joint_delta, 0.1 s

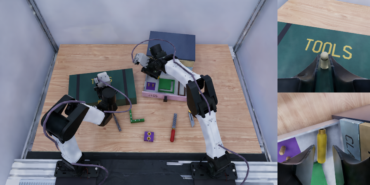R joints 27 136 115 -34 -8 -44, 515 -42 54, 43 38 -82, 89 -34 31, 32. L joints -31 100 32 61 -53 -6, 399 224 115, 92 38 -9, 39 -92 0, 12. Camera -176 13 974, 52 2 -85, 1 -100 -1

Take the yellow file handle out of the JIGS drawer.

R499523506513508508499 L500500500500500500488
